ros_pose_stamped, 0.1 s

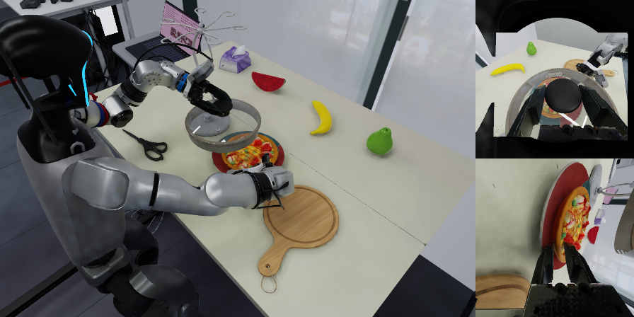R 367 -144 41, 41 67 -62, 33 53 78, 16. L 367 -16 190, 41 -83 -37, -90 -44 0, 55. Camera -75 -530 666, 49 51 -70, 72 -69 0
right_pose: {position: {x: 0.3673, y: -0.1436, z: 0.0413}, orientation: {x: 0.248, y: 0.866, z: 0.418, w: 0.116}}
right_gripper: {position: 0.0157}
left_pose: {position: {x: 0.3671, y: -0.0164, z: 0.1904}, orientation: {x: 0.703, y: -0.439, z: 0.475, w: 0.296}}
left_gripper: {position: 0.0546}

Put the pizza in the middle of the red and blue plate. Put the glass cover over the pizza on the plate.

right_pose: {position: {x: 0.3656, y: -0.1430, z: 0.0436}, orientation: {x: 0.245, y: 0.869, z: 0.416, w: 0.111}}
right_gripper: {position: 0.0219}
left_pose: {position: {x: 0.3671, y: -0.0164, z: 0.1905}, orientation: {x: 0.703, y: -0.438, z: 0.476, w: 0.296}}
left_gripper: {position: 0.0142}
